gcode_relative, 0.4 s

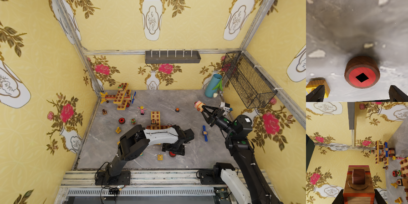R 272 -207 330, 75 66 3, 7 -4 -100, 31. L 144 -54 46, -1 2 -100, -19 -98 -2, 83. Camera -141 58 882, 65 1 -76, 0 -100 -2

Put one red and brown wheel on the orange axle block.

T1 G91 G1 X0.0 Y0.0 Z0.0 A0.0 B0.0 C0.0 S0.0
T2 G91 G1 X-0.4 Y-0.1 Z-14.4 A0.0 B0.0 C0.0 S83.2
